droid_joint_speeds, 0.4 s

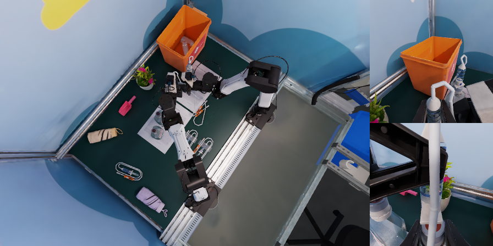R joints 23 112 47 62 -6 -1, 469 -93 157, 88 47 -5, 47 -88 0, 27. L joints -32 119 84 28 27 2, 468 -84 235, 51 -86 -11, -86 -51 1, 17. Camera 211 167 941, 11 -14 -98, -80 -60 0

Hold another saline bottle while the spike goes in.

[0.00, 0.00, 0.00, 0.00, 0.00, 0.00, 0.81, 0.00, 0.04, -0.05, 0.09, 0.00, 0.00, 1.00]
